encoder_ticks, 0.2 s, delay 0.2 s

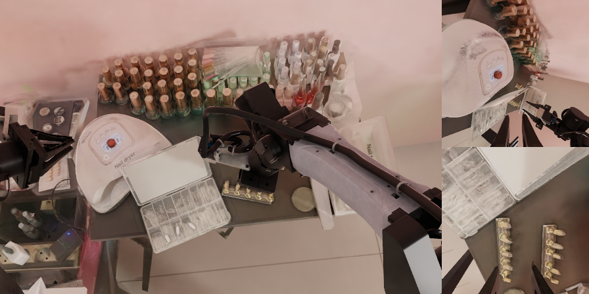R joints 25 106 76 -46 -7 -47, 351 -45 82, 17 23 -96, 95 -30 10, 31. L joints 28 107 81 -52 58 -15, 400 281 168, 49 -69 -53, 32 -42 85, 12. Camera 42 36 823, 45 -4 -89, -9 -100 0
2328,3257,2917,1525,1965,1511,31,2363,3270,2969,1454,2706,1881,12

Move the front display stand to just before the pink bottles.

2332,3286,2898,1531,1968,1514,32,2363,3270,2969,1454,2706,1881,12
